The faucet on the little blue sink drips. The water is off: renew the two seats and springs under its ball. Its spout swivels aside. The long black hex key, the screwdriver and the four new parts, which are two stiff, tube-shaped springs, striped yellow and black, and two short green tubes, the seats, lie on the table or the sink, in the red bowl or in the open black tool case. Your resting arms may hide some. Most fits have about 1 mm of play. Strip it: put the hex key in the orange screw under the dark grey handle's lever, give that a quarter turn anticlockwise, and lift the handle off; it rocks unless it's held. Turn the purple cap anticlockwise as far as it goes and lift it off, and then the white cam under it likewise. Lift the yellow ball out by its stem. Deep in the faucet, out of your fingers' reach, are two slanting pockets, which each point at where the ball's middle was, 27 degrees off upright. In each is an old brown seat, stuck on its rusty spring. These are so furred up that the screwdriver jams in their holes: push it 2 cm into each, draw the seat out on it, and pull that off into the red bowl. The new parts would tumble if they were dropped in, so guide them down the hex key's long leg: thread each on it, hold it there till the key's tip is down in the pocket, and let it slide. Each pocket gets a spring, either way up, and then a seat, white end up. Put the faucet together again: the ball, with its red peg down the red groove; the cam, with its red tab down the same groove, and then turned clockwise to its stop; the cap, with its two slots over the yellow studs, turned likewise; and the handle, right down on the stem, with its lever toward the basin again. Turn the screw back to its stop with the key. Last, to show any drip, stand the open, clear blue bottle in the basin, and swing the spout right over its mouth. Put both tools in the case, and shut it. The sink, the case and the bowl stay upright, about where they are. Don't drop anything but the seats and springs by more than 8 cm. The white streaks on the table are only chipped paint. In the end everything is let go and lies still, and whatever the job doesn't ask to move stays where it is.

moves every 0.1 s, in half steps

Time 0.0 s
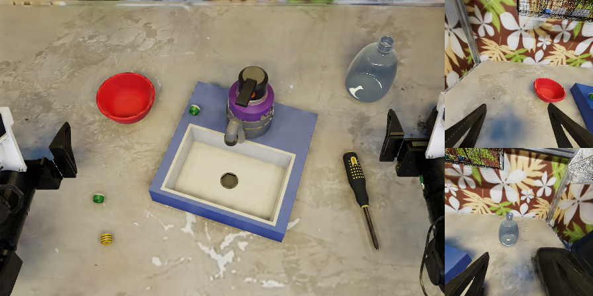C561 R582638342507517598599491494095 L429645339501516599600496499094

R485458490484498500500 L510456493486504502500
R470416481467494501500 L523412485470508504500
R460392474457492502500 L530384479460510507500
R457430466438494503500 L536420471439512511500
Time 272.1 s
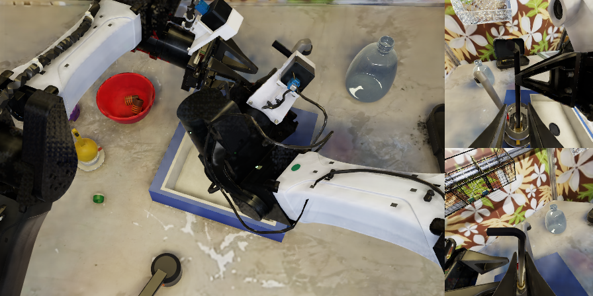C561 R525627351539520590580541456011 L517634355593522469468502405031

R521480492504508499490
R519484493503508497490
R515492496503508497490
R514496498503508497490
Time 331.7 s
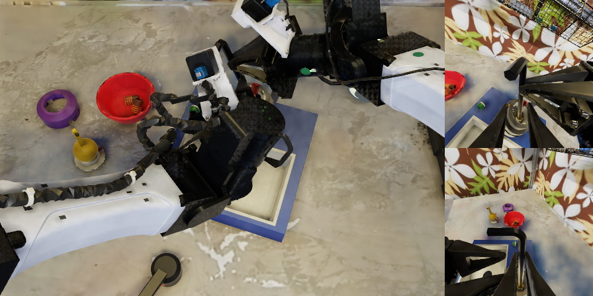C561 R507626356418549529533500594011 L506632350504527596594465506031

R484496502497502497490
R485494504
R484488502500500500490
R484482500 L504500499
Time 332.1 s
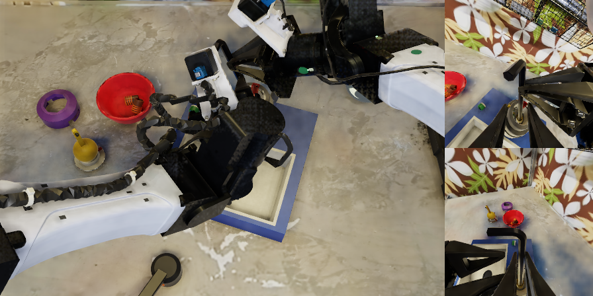C561 R507627356419551530534500594011 L506632350503526596593465507031

R484482500 L506500498
R484482500 L506502498
R483482498501496504490 L504502499
R483482498502494506490 L502502499
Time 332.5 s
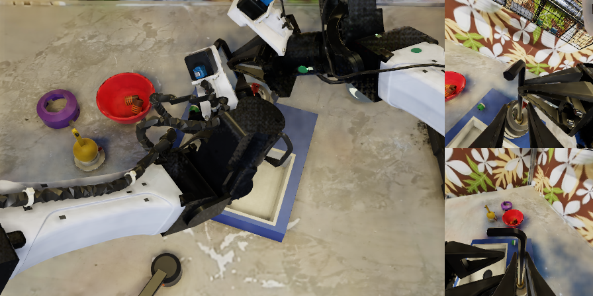C561 R507627357420552530535500594011 L506631350503526597593465507031

R483482498502494506490
R485482498502494506490 L502504499
R484484496504496505490 L501504498
R486484495504496505490 L499506498
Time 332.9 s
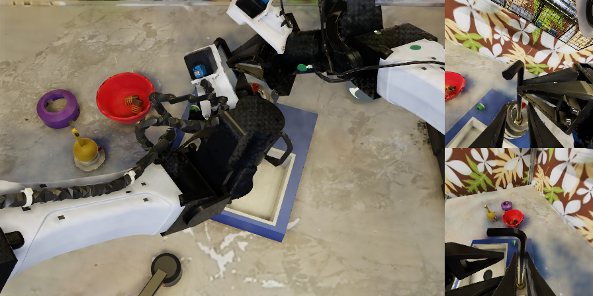C561 R507627357420553529535501594011 L506631350503525597593464506031

R487484497504496505490 L500508500
R486486495504496505490 L500508500
R488488495504496505490 L501508498
R488488495504496505490 L501510498
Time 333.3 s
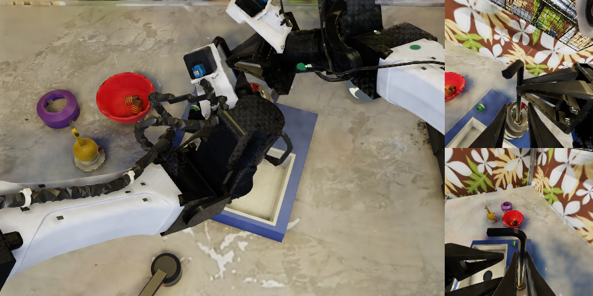C561 R506626357420552530535501594011 L506630350503525597593464506031

R491490496504496505490 L500510500
R491490496503496503490 L500510500
R491492496503496503490 L502510499
R498492494505494505490 L501510498
R505494495508494506490 L502510499
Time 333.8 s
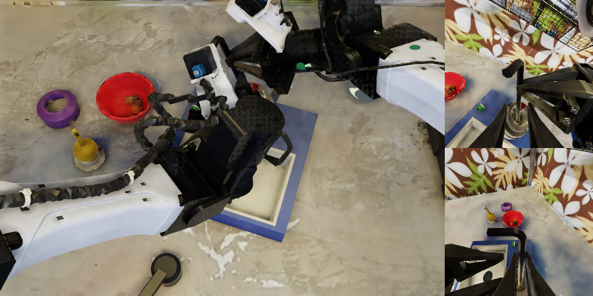C561 R506626357420552530535501594011 L506630350503525597593464507031

R507494494508494506490 L502510499
R507500494505494505490 L502510499
R505504495505496503490 L502508499
R505508496502496501490 L500508500
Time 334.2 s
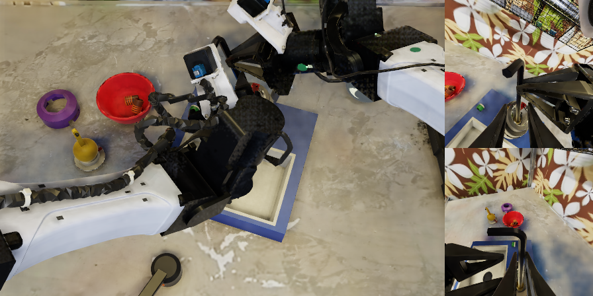C561 R506626357419550530535501594011 L506630350503525597593464506031

R505514496502498499490 L500508500
R505512496 L500508500
R505512496 L502508499
R505512496 L502508499
R506512498 L502506499
R506512498 L500506500
R505512496 L500506500
R505512496 L500506500
R505512496 L502506499
R506512498 L502506499
R506510498 L502506499
R499506498 L500506500
R495500497499496498490 L500506500
R496492499 L502506499
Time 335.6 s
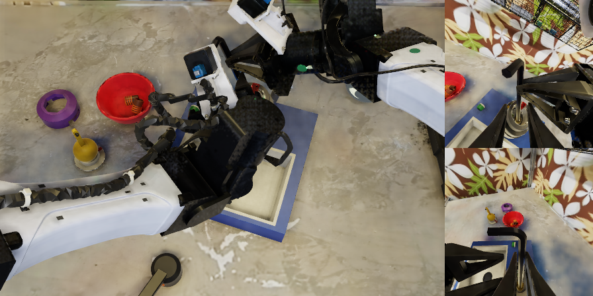C561 R506626357419550529535501594011 L506631350503526597593464506031

R496486499502496499490 L502506499
R496488499 L500506500
R498490499 L500504500
R498492499 L500504500
R498492499 L500506500
R498492499 L500504500
R498492499 L500504500
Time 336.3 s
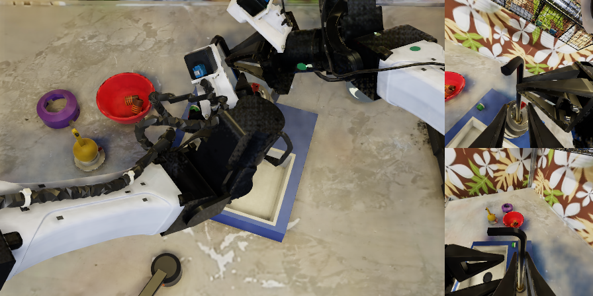C561 R506626357419550529534501594011 L506631350504526597593464506031

R498492499 L500504500
R498494499 L498504501
L496502501
R510504507 L490498501
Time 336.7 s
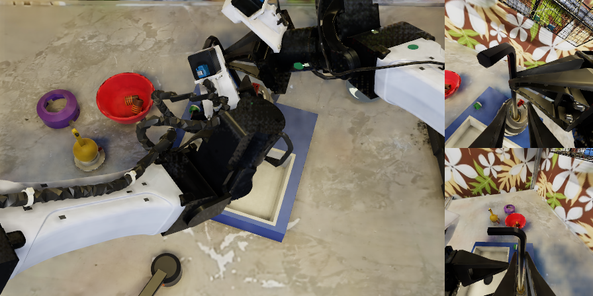C561 R504624356418550527531499595011 L508632350507527596593464504031

R510504507498506499490 L490496501502494501500
R510504507498506499490 L490496501
R510504507 L490496501
R510504507 L490496501
R510504507 L492498500
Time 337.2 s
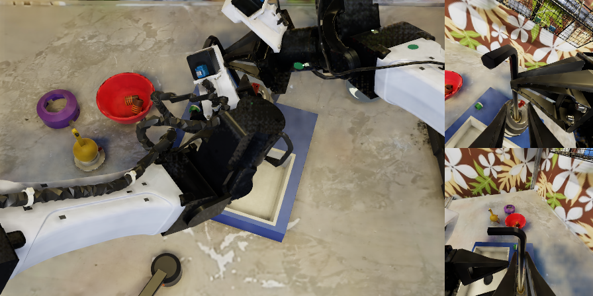C561 R504624356418550527531499595011 L507631350505526596593464505031

R510504507 L494498500
R510504506
R508504506
R505504505
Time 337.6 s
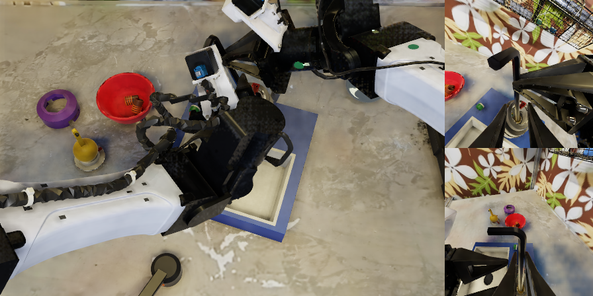C561 R504624356417549527531500595011 L507631350504526597593464506031

R505504503
R505504503
R505504503
R505504503
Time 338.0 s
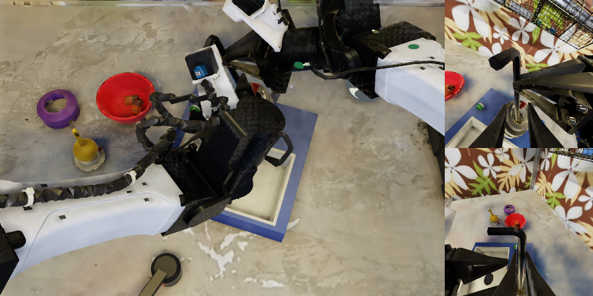C561 R504624356418550527532500595011 L507631350504526597593464506031

R503504503
R502504501
R509506504
R516506504502502499490
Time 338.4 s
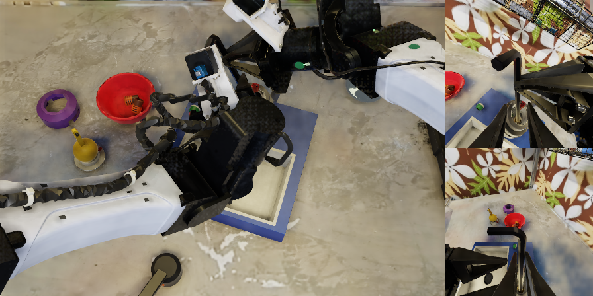C561 R505624357418550528533500595011 L507631350504526597593464506031

R520506505502504501490
R515506502
R513508501
R508506500504500499490
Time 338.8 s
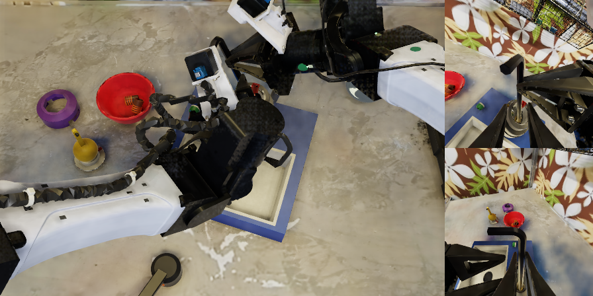C561 R506626357418550528534501594011 L507632350504526597593464506031

R506508498
R503510497502498499490
R503510497
R503510497
R504510499
R504510499
R503510497
R503510497
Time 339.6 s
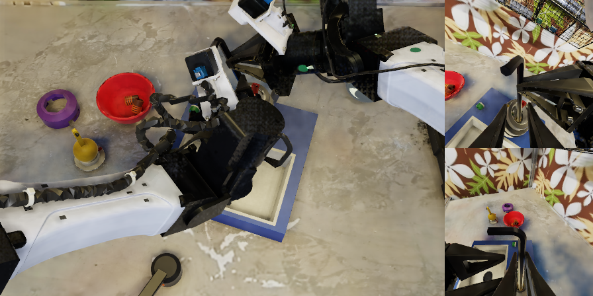C561 R506627357418550528534502594011 L507632350504526596593464506031

R504508499
R501504498
R500500500
hold
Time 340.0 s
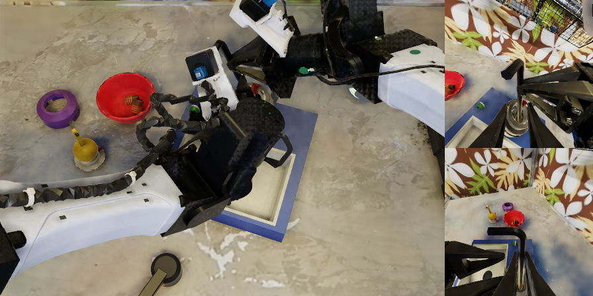C561 R507627357418550528533501594011 L507632350504527596593465506031

L500496500
L500496500
L500496500
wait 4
R491488498
R482478495499502498490
R477472498
R474466503497504497490
R472456504
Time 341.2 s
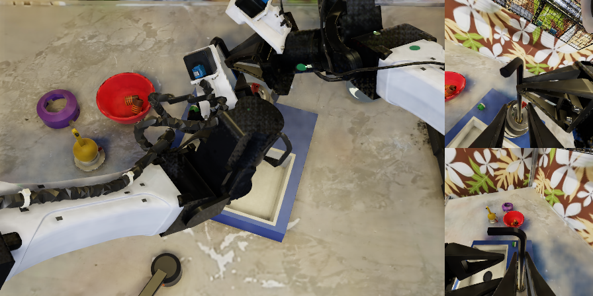C561 R505625357419551529533500594011 L506631350504526597593464506031

R470450504 L504506501
R470446504 L507500504500502500500
R468446505492504500490 L508490506502502501500
R464440506490504501490 L500496508492510508500
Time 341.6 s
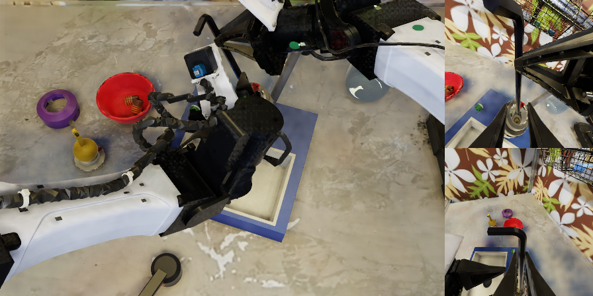C561 R501615358419550530533497594011 L507630350505525597593463504031

R462436504487504499490 L493504510481516516500
R461434502487504499490 L484510511470522521500
R463434500485504500490 L476514511465524524500
R472434497485504500490 L478524504462528527500
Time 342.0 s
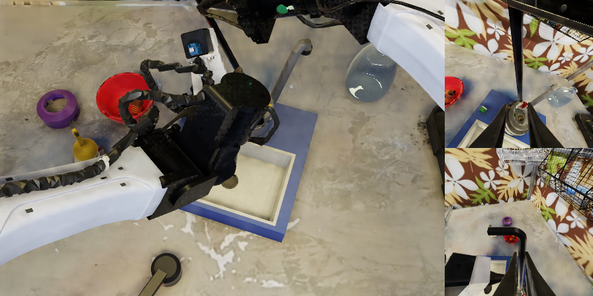C561 R496601361418548530532495595011 L505629352512536593595470499031

R483432498485502500490 L479536500459530530500
R493458496483504498490 L486536494467522524500
R519470495482504497490 L486540494469520523500
R546482495480504495490 L485540492469520523500
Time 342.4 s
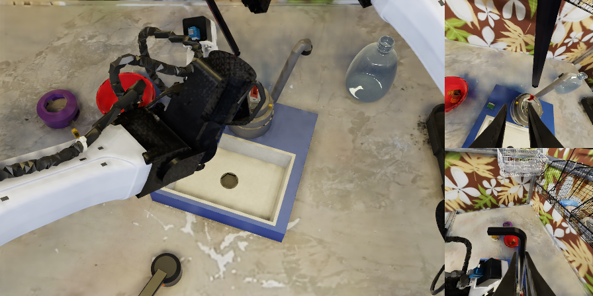C561 R496591361418549530532495595011 L503633353518551584597479492031

R558478500482504497490 L483536498469520523500
R577486499485502498490 L480532501471518523500
R580500490485500498490 L481536497469518523500
R580514482485496498490 L482542495467518524500
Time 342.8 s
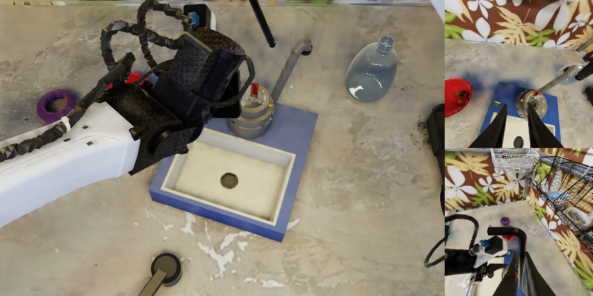C561 R509589364420552531535498594011 L501633354521560577598484485031

R552506477488496501490 L484542494472514520500
R555492472493494504490 L482550495472514520500
R560474469500494506490 L479554493469516523500
R570462468502494508490 L479552498467518524500
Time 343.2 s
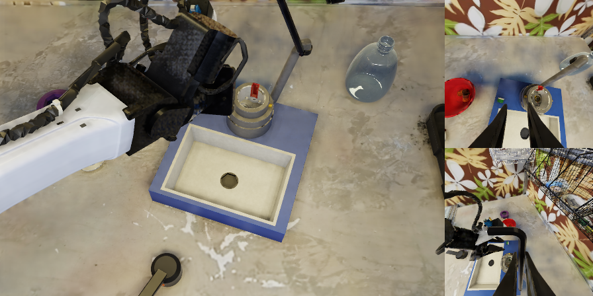C561 R520592365421554529534500594011 L499635354523569569597489479031

R571488470502496508490 L477548498467518524500
R555516468500496508490 L475550492465518524500
R537536467498494509490 L476550490465518524500
R517516479505494509490 L480548489470514521500
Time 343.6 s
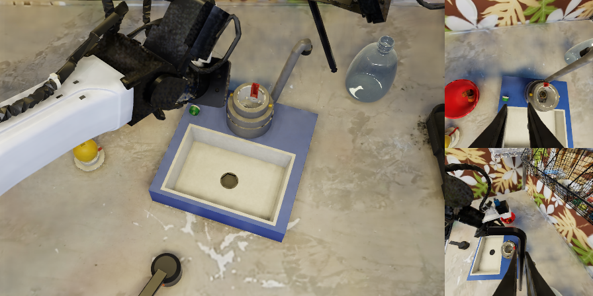C561 R532599362421554528535503594011 L497637355523577559596493472031

R501486487508494508490 L476550488467518524500
R493468490508496508490 L470554488462520527500
R492462488507498509490 L464554489456524529500
R492464486505498509490 L458558483452524530500
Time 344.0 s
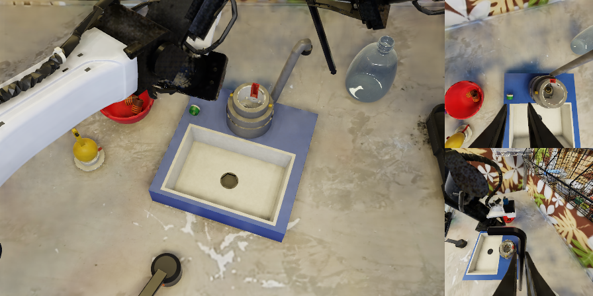C561 R532600362420553529534500594011 L495639357521585547593497464031

R494466485502498508490 L464556475459518526500
R493470483500498508490 L471558471465514522500
R494476487500500506490 L475556472470510519500
R495484491 L480552481473508516500
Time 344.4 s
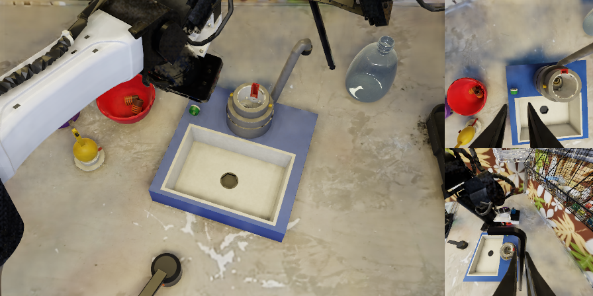C561 R531596361419550529533498594011 L492642356517592536590500457031

R496494495 L478550487477506515500
R498504499 L478550489479504514500
R499510502 L478548489479504514500
R501508502 L481544491480504512500
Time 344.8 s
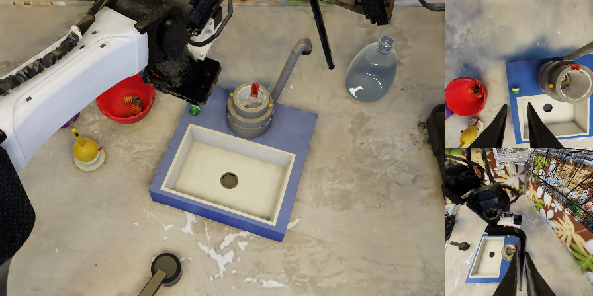C561 R531595360418550529533500594011 L491646356515594531589501455031

R501506504 L483536490484502511500
R501506502 L482532488486500508500
R501506502 L485528490488498508500
R501506502 L487528491488498508500
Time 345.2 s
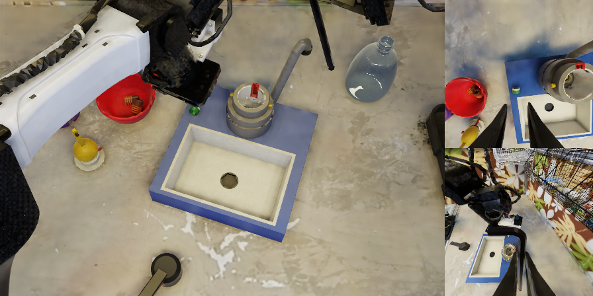C561 R531596360418550529533500594011 L491647356514595529589501454031

R501504502 L487528491488498508500
L488526493490498507500
L490518493493498504500
L495506495
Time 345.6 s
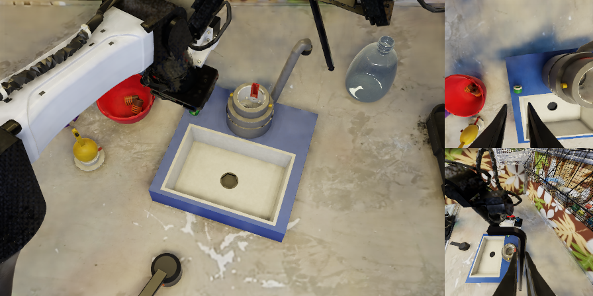C561 R531596360418550529533500594011 L489650355511596525589501454031

hold
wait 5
L507516502500496500500
L510532506
L512536507500494500500
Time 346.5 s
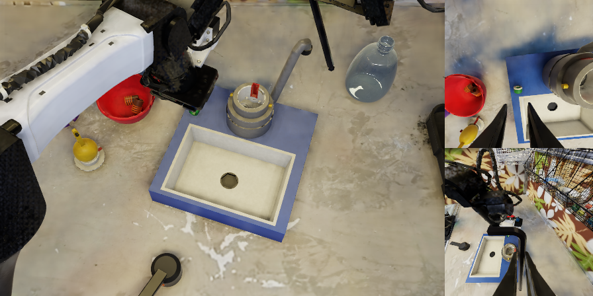C561 R531596360418550529533500594011 L489651355511596525589501455031

L512546507498494501500
L510546507498494501500
L510542507499494498500
L510534506
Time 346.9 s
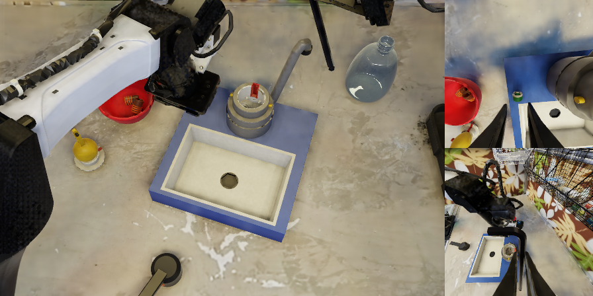C561 R531596360418550529534500594011 L490656356511597524590501457031

L510530507
L510530507
L510532506
L509536504
